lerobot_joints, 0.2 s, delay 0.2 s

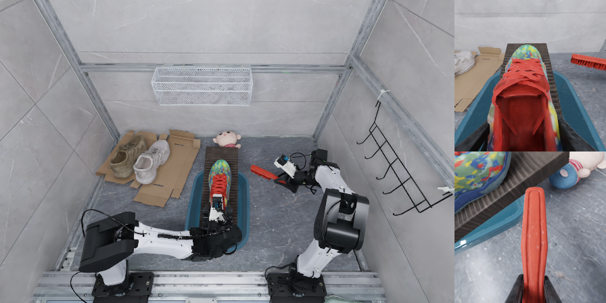R joints -15 98 67 -45 -48 -66, 364 -272 137, 35 67 -65, 85 -52 -7, 19. L joints -78 102 52 9 -70 -38, 243 -26 155, 97 -4 -23, -4 -100 0, 63. Camera -129 -52 899, 65 -1 -76, 0 -100 1
{"right_j1.pos": -14.8, "right_j2.pos": 97.8, "right_j3.pos": 67.3, "right_j4.pos": -45.5, "right_j5.pos": -47.8, "right_j6.pos": -66.1, "right_grip.pos": 20, "left_j1.pos": -77.6, "left_j2.pos": 101.7, "left_j3.pos": 52.0, "left_j4.pos": 9.3, "left_j5.pos": -70.0, "left_j6.pos": -38.4, "left_grip.pos": 67}

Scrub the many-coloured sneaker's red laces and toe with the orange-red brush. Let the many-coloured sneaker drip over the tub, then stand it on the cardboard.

{"right_j1.pos": -12.0, "right_j2.pos": 89.2, "right_j3.pos": 75.7, "right_j4.pos": -58.2, "right_j5.pos": -46.6, "right_j6.pos": -60.3, "right_grip.pos": 0, "left_j1.pos": -77.6, "left_j2.pos": 101.7, "left_j3.pos": 52.0, "left_j4.pos": 9.3, "left_j5.pos": -70.0, "left_j6.pos": -38.4, "left_grip.pos": 23}
